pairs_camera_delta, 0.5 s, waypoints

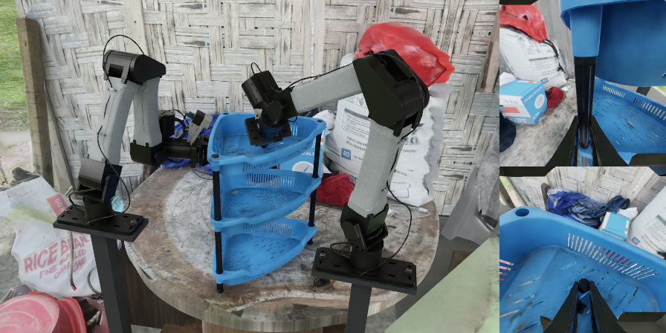R 36 -78 1230, -9 17 98, 96 -23 13, 17. L -68 -40 1328, 100 8 0, -4 48 -88, 17. Camera 879, 0 -88 -48

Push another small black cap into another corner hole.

R: position x=+15 y=+3 z=+7 rotation rx=+4.2 ry=+7.1 rz=+1.7 grip=-6 | L: position x=-1 y=+3 z=+1 rotation rx=-0.8 ry=-1.0 rz=+0.1 grip=-17
